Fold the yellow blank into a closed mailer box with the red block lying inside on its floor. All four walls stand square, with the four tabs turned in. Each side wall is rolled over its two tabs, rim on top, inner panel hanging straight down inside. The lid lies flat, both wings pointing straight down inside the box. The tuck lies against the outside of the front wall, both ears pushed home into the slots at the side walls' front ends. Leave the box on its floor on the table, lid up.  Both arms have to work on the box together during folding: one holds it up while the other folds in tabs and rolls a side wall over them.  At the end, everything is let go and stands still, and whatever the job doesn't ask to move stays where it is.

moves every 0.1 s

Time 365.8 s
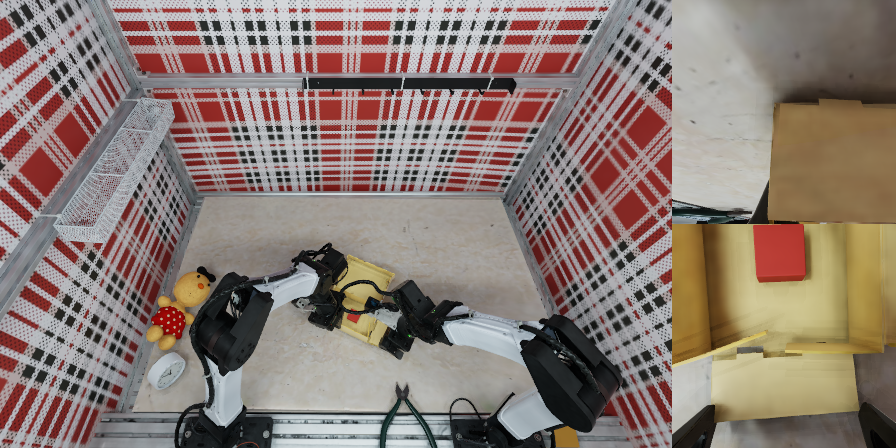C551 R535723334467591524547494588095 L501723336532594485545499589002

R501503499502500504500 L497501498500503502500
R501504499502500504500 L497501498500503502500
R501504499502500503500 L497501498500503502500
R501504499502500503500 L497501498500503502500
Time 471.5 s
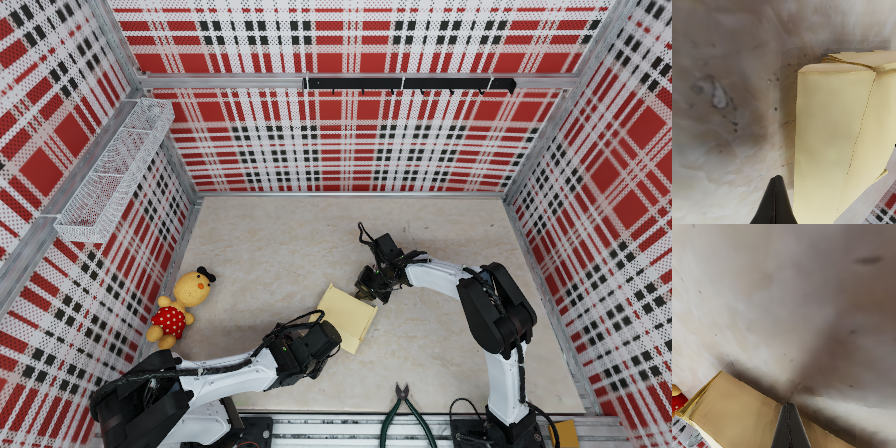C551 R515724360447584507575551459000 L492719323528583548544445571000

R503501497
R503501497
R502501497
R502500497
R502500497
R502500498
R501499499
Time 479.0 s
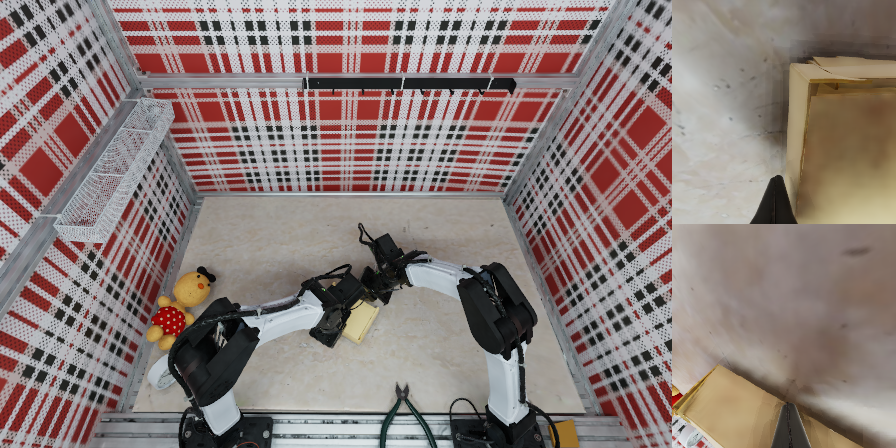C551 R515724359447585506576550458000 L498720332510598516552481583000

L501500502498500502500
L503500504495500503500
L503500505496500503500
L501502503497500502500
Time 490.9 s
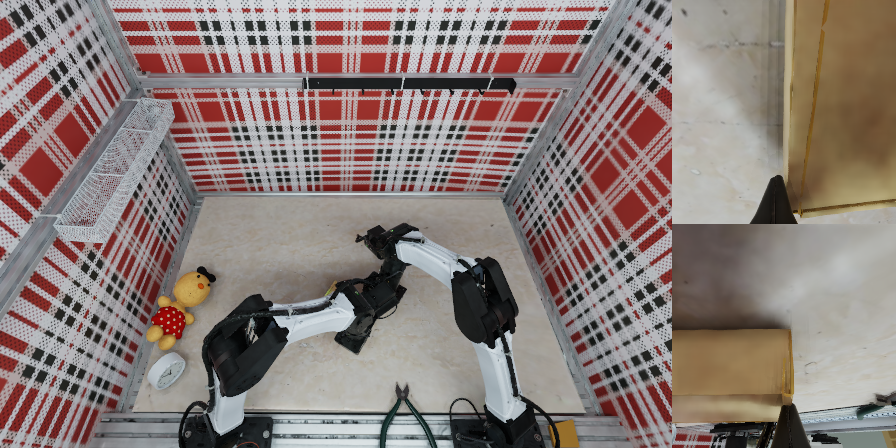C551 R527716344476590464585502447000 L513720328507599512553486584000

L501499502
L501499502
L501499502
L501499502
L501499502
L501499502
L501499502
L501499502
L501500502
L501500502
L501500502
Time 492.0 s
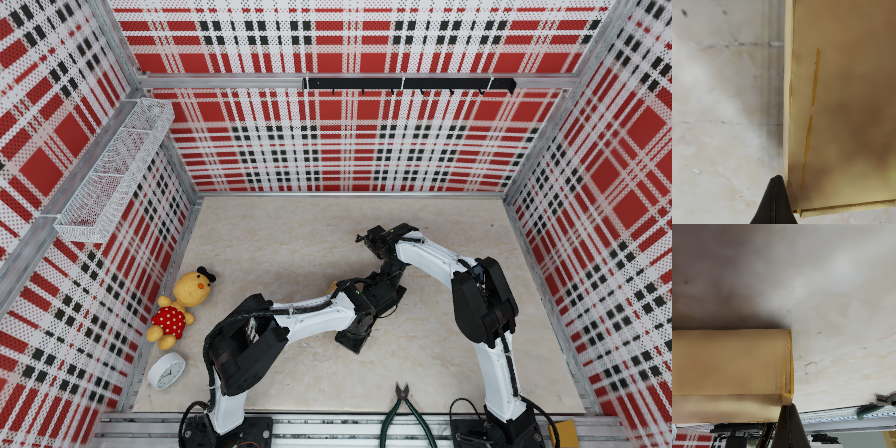C551 R527716344476590465585502447000 L513720328507599511553487584000

L501500502
L501500502
L501500502
L501500502
hold
L501499502
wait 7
R501501499 L501499501
L501499502
R501501499 L502498502
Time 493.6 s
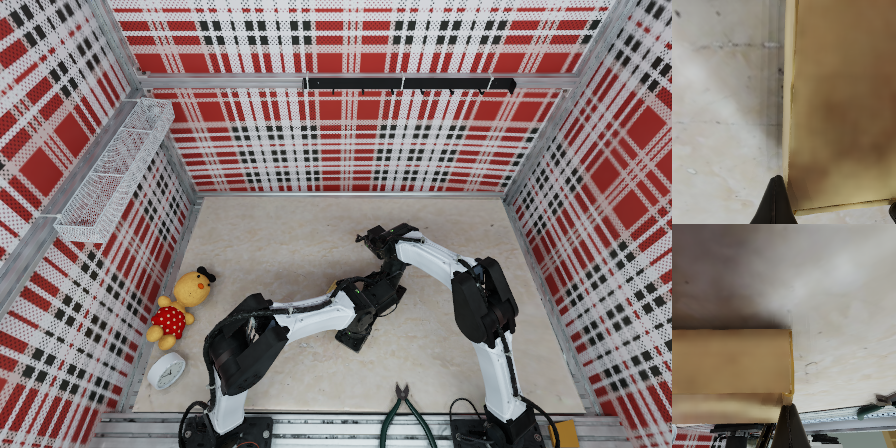C551 R526716344476590465585502447000 L513720329507599512553486584000

hold
L500500500
hold
R501501499 L499501499
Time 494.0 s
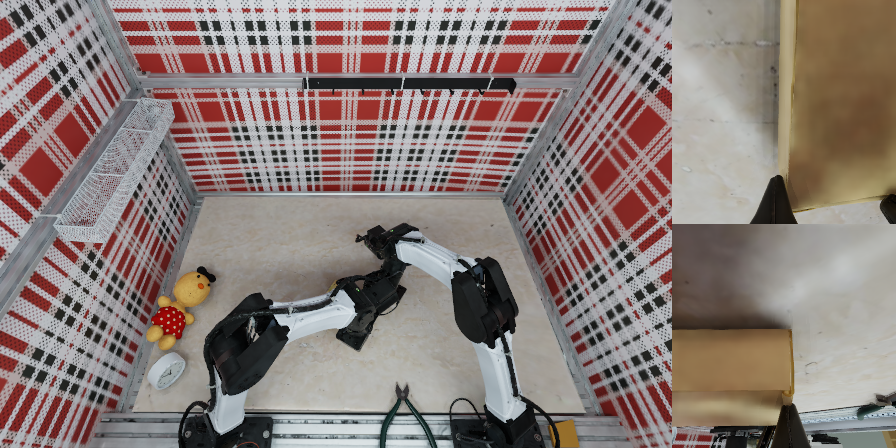C551 R526716344476590465585502447000 L514719329508599513553485583000

L499501498
L499501498
R501501499 L499501498
L499501498
R501501499 L499501498
R501501499 L499501498
R501501499 L499501499
L499501499
L499501499
L499501499
R501501499
hold
R501501499
hold
R501501499
R501501499
hold
R501501499
R501501499
hold
R501501499
R501501499 L497500496
R501501499 L495500492
R501501499 L492500489501500500500
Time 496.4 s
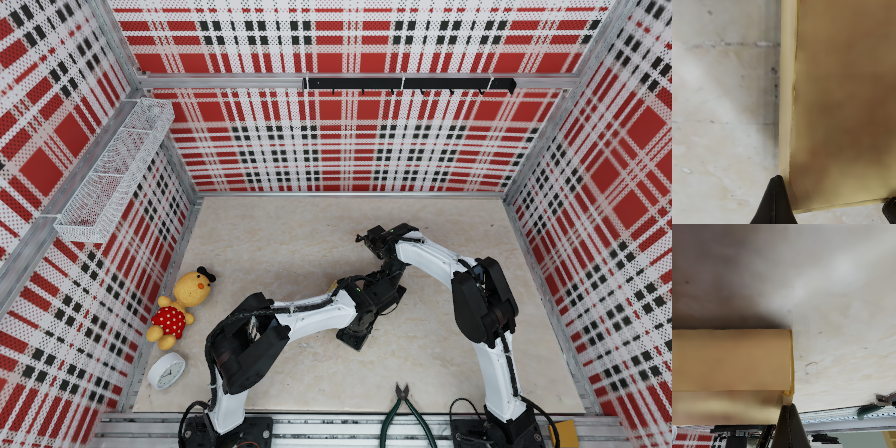C551 R526716344476590465585502447000 L513720329507599512553486583000

R501501499 L490499488502500499500
R501501499 L490495489503500498500
R501501499 L494490491505500496500
R501501499 L495489492505499495500
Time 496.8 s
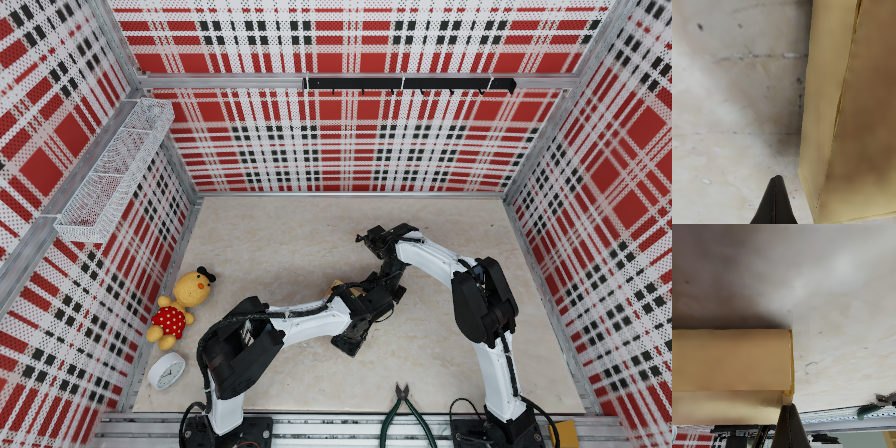C551 R526716344476590465585502447000 L510721326507599514554485583000

R501501499 L495491491505499496500
R501501499 L495493493504498496500
R501501499 L497493495503498497500
R501501499 L498494497502498498500
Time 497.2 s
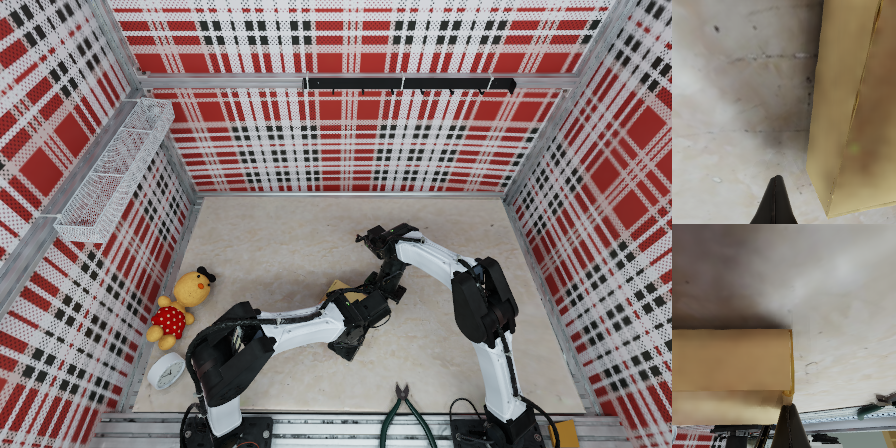C551 R526716344476590465585502447000 L509720325509598517554481582000

R501501499 L499494497
R501501499 L498494497
R501501499 L498494497
R501501499 L498495497
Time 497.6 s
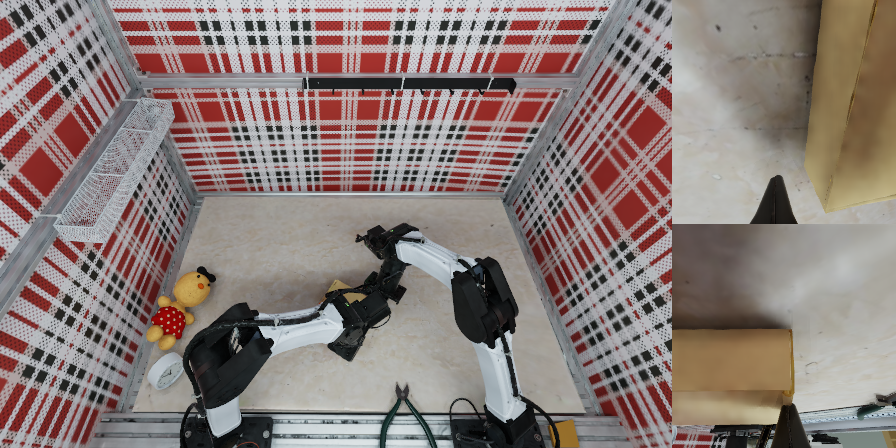C551 R526716344476590465585502447000 L509719325510598518553479582000

R501501499 L498497498
R501501499 L498500498
R501501499 L499501499
R501501499
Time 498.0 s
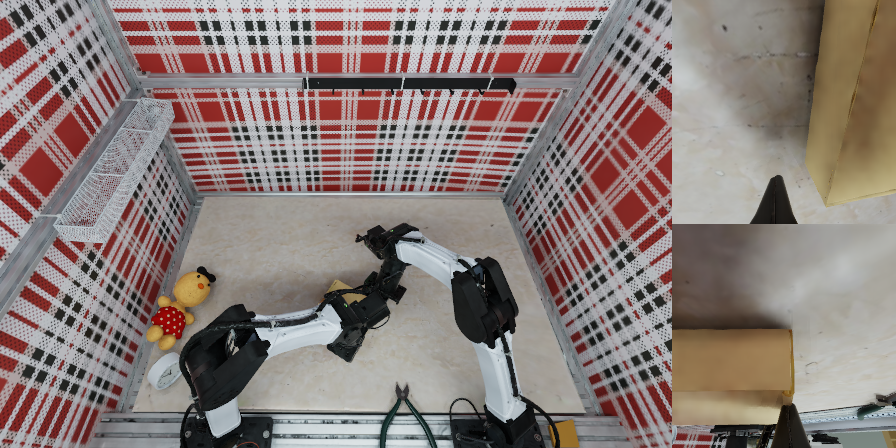C551 R526716344476590465585502447000 L509719324510598518552479583000

R501501499
R501501499
R501494499 L489498498506500496500
R500487500 L479495497513500492500
R500474500 L472491496519501488500
R500462500 L477485502523501484500
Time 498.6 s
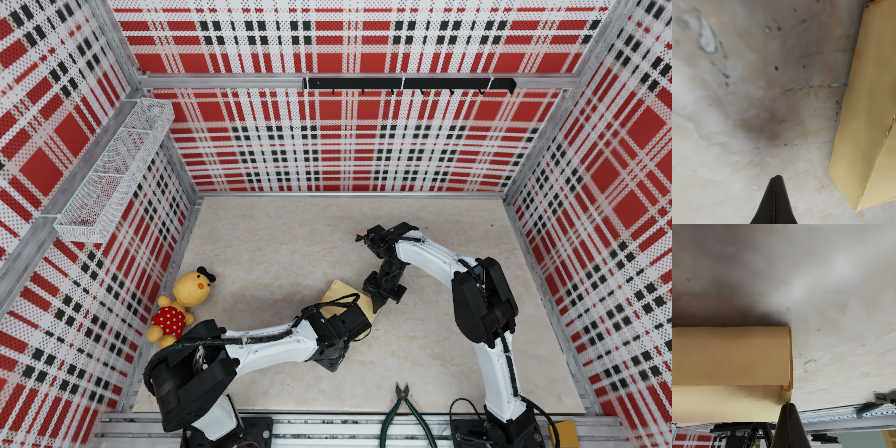C551 R526714344476591465585501447000 L499719320516595528550468580000

R512463499504500505500 L484485507524501484500
R524472496507500508500 L489487509522501486500
R530477493509500511500 L493488510520501488500
R519475503511500511500 L500490510514501492500
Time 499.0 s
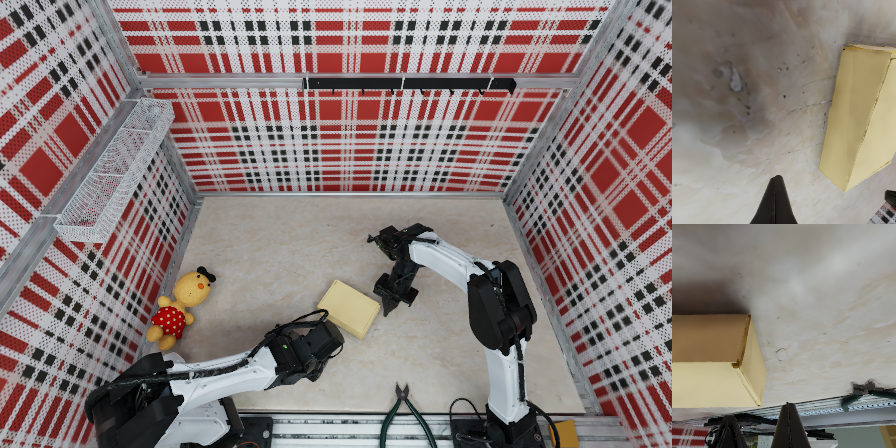C551 R534711340474590466584503446000 L491717320527585545545448573000

R510476510513499513500 L504492509509501495500
R506480509513498512500 L508493508506502497500
R508482504511498512500 L506496506504502499500
R508480506511499511500 L504498504503502499500
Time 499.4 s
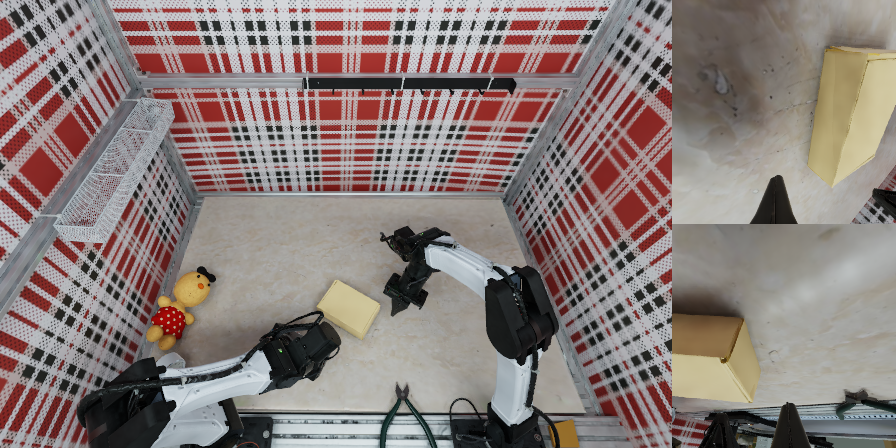C551 R538710340469591472584512447000 L492715321529582549543443570000

R506478508511499511500 L503498504502502500500
R505479507510499510500 L503499503
R505480506509499510500 L502500502
R505480505509499509500
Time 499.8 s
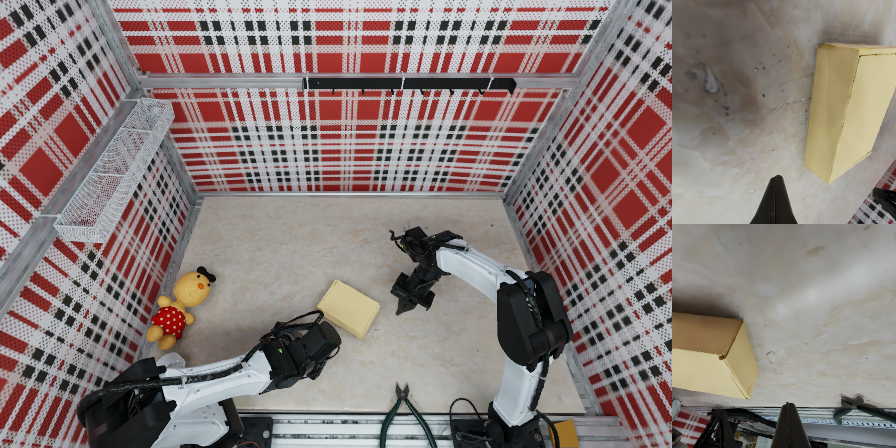C551 R541710341464590476583519447000 L493715322531581549544442568000

R503480505508499508500
R500480506508499507500
R498480506507499507500
R498481505506499506500
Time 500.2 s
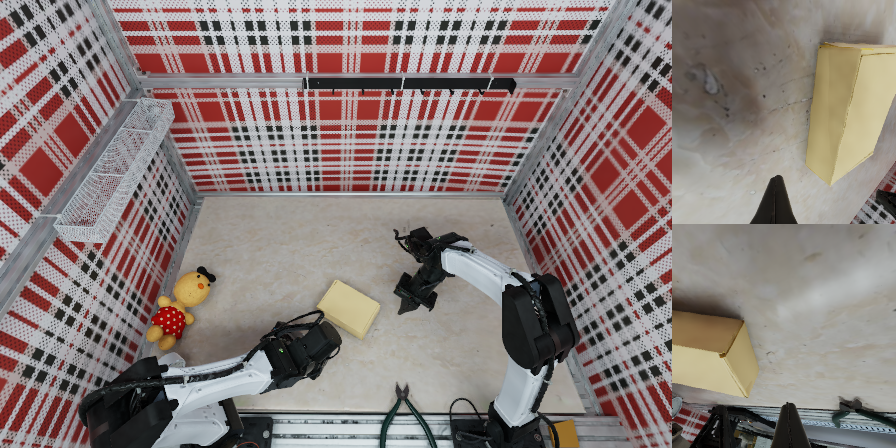C551 R542710341462590478582522448000 L493715322530582549545442568000

R498481505505499505500
R498481504505499505500
R499483504505500504500
R499488503503500503500
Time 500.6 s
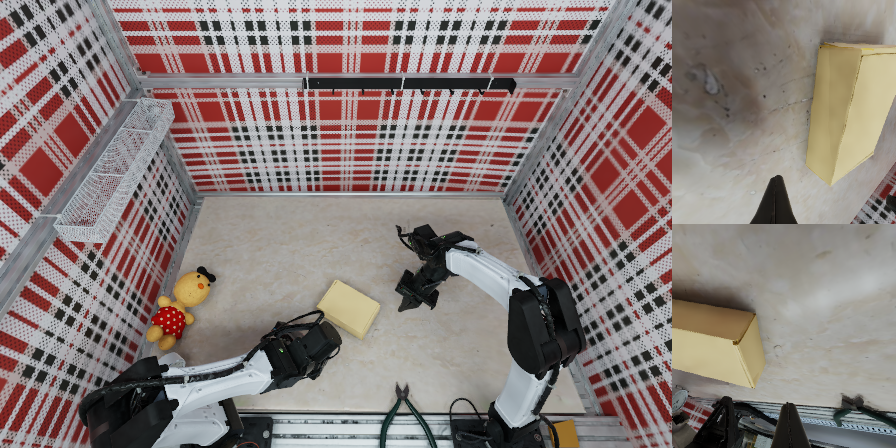C551 R542706342459589482582527449000 L493715322530582549545442568000

R499494502
hold
hold
hold
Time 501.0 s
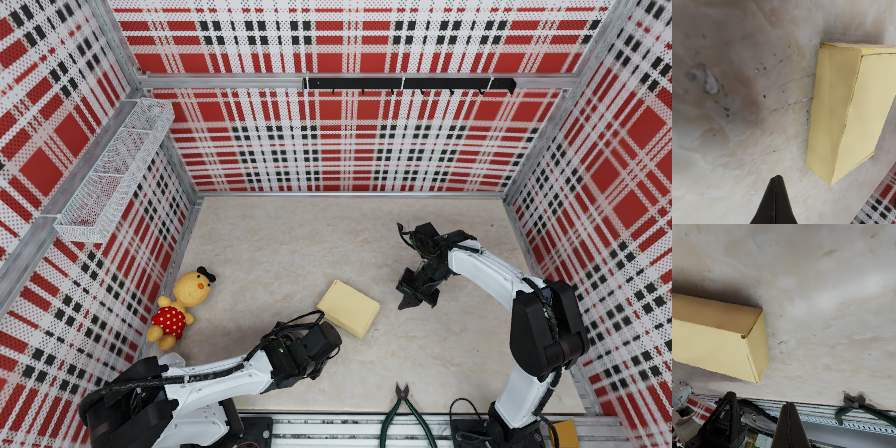C551 R542704342458589483581529450000 L493715322530582549545442568000

hold
R500502500
R500502500
R500503500
R500503500
R500503500
R500503500
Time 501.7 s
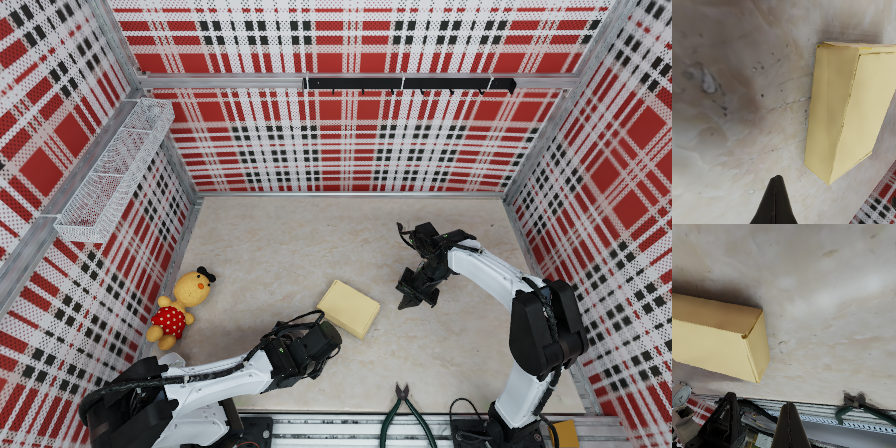C551 R541705342458589482581529450000 L493715322530581549545442568000

hold
hold
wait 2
L492498507501506500500
L485497515502513501500
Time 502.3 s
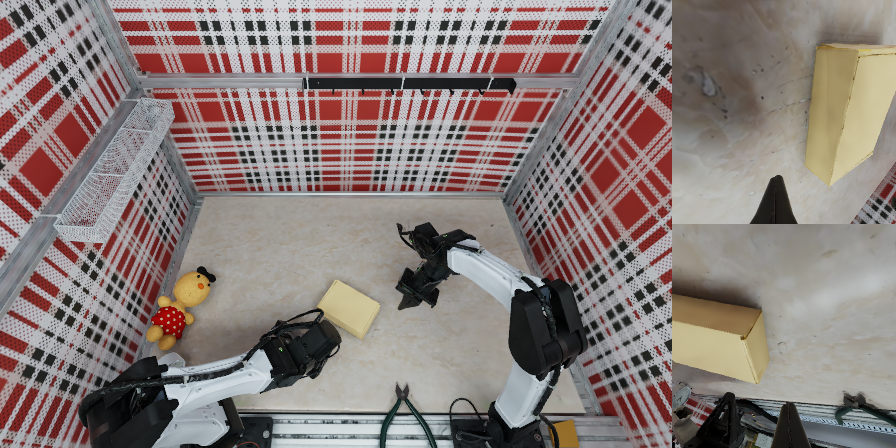C551 R542705342458589482582528450000 L492714323530582549546442568000

L479496520503520502500
L480497517503526502500
L483500512503531503500
L486501510503533503500
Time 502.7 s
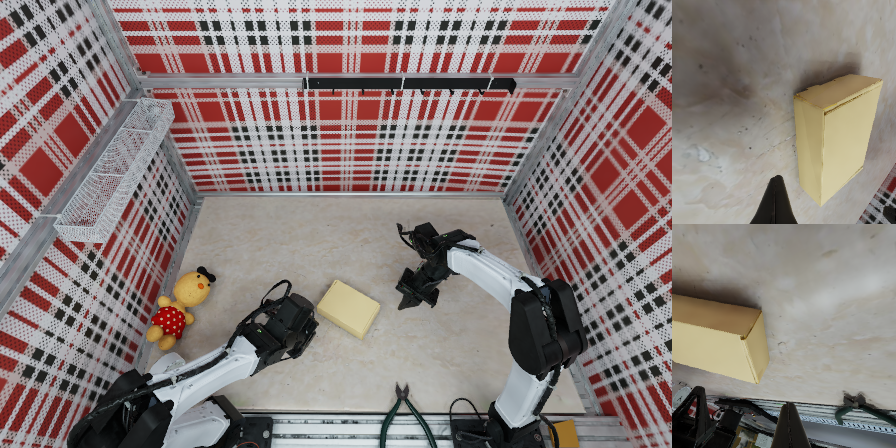C551 R542705342458589482582528450000 L483713333535581546556442559000

L487499510503534502500
L488498511503535502500
L497497511502536502500
L505498509501537502500
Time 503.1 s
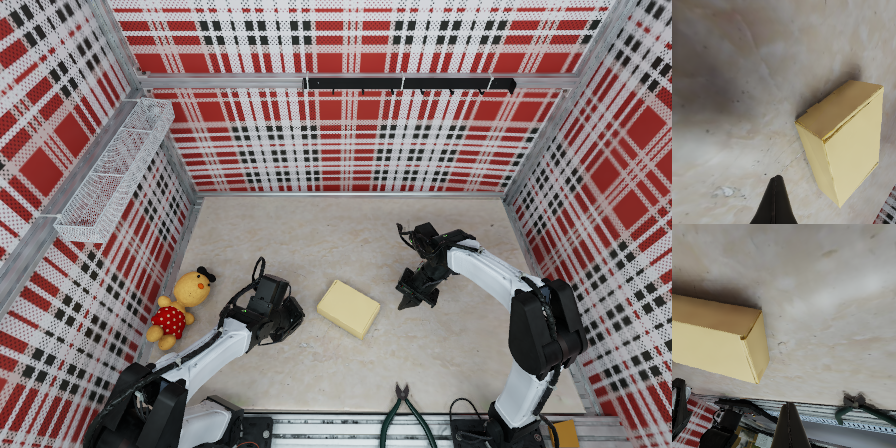C551 R542705342458589482582528450000 L476713339541583537572445543000

L510500506500537502500
L508502505499535503500
L506502504499534503500
L505502504498533503500
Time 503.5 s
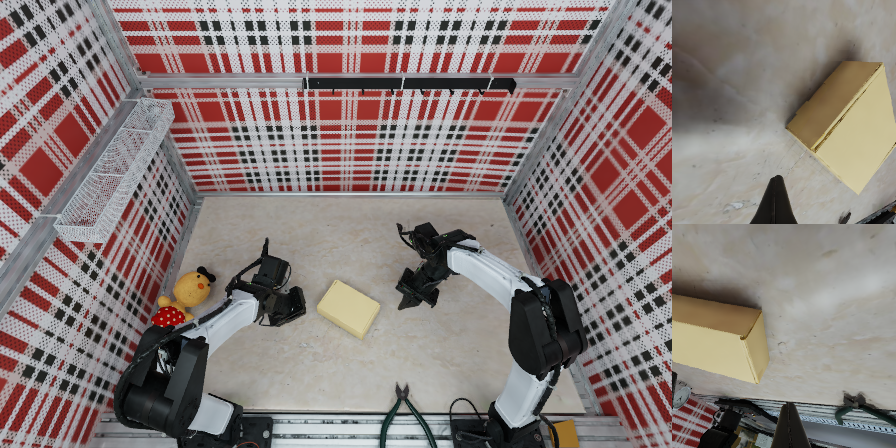C551 R542705342458589482582528450000 L478714345546586522585450520000

L504503503498532503500
L503503503497532503500
R492509494507502498500 L502504502497531503500
R485518488514505496500 L501504502496531503500
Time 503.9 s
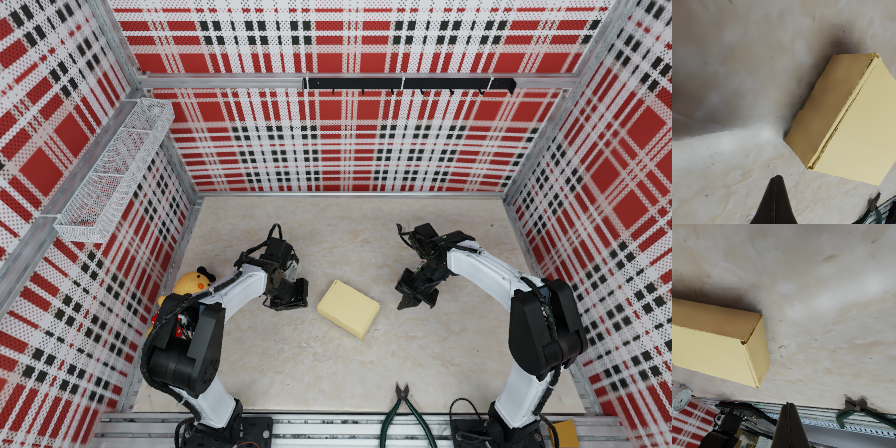C551 R541707341459590484582528449000 L479715350544589508590456495000

R479524482520507494500 L501504501496531503500
R475518487526509495500 L500504500495530503500
R473515499530512497500 L499504500494530503500
R474516503531514497500 L498505499494529504500
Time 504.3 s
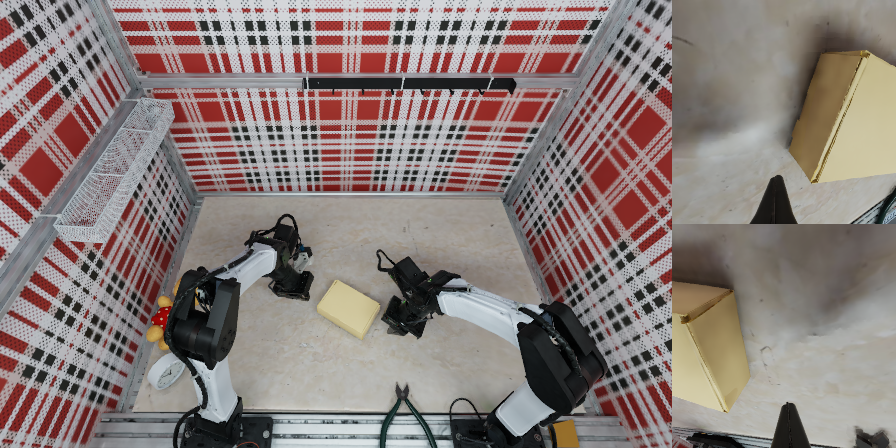C551 R534717330467594500583529453000 L480715355540592494587460471000

R474519508523512499500 L496505499494529504500
R475517514517510501500 L495505497494527504500
R480512518511508503500 L496505494494522504500
R490509514507507502500 L502509491494515502500
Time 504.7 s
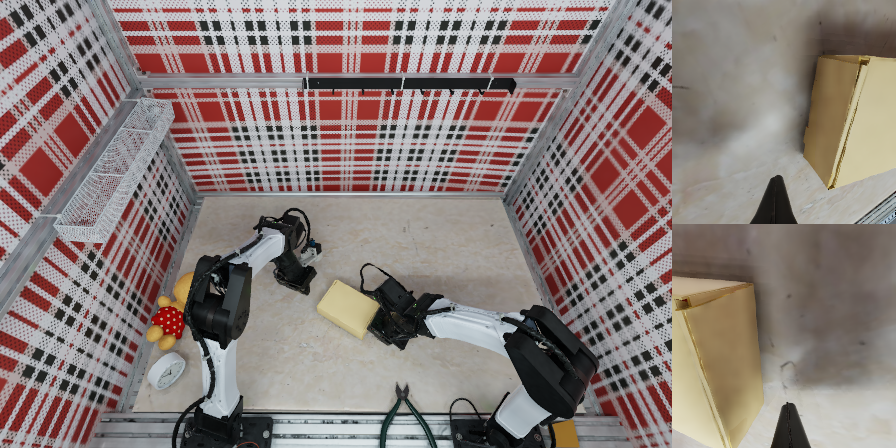C551 R527723331469594515581535452000 L479717359533593485580464453000

R496504508505504501500 L507511490494509501500
R499500504504503501500 L510513492495505500500
R500501502503502500500 L509509493496503499500
R502501501 L508508495497502499500
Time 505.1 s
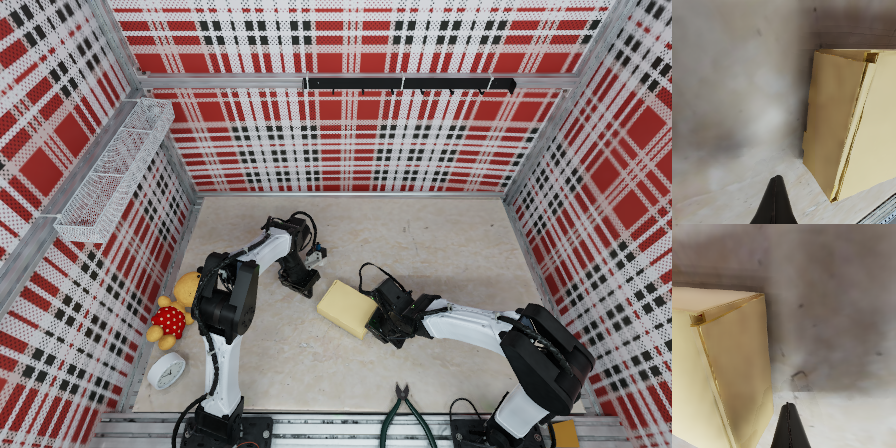C551 R526723332468593518579537451000 L481719358530593480578464449000

R502501500 L508507498
R502501500 L509509499
L510510500
R499498501 L510509500
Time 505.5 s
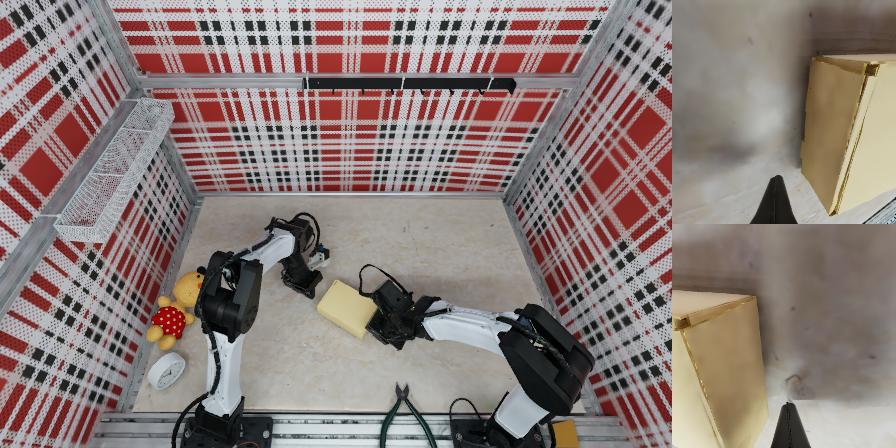C551 R526724332469593519579536451000 L483721358530593480578464448000

R499498501 L509509501
R500498500 L507507500
R500498500 L505505498
L504503497
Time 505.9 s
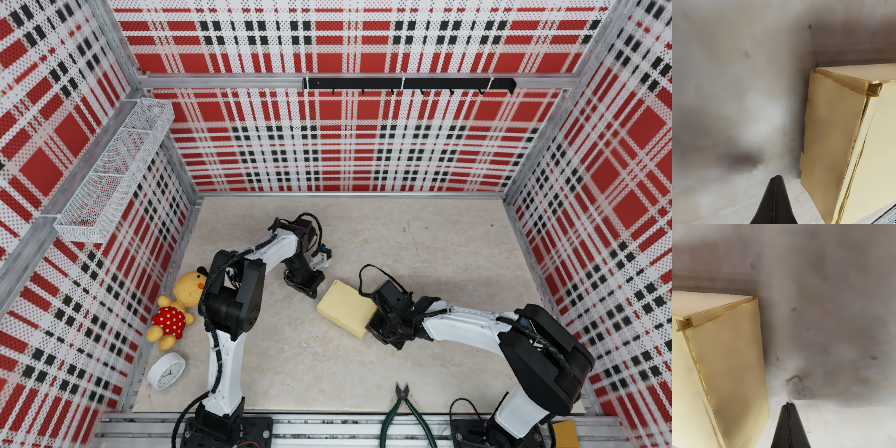C551 R526724332469593520579537451000 L484722359530593480578464448000

R500498500 L503503497
R500498500 L503503497
L503503497
L503503497
L503502497
L503501498
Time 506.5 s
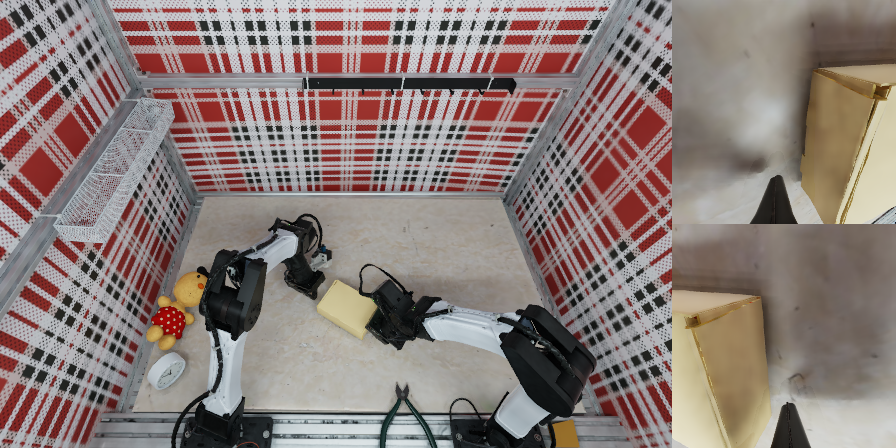C551 R526724332469593520579537451000 L484723359530593479578464449000

L503500498
L502500498
hold
hold
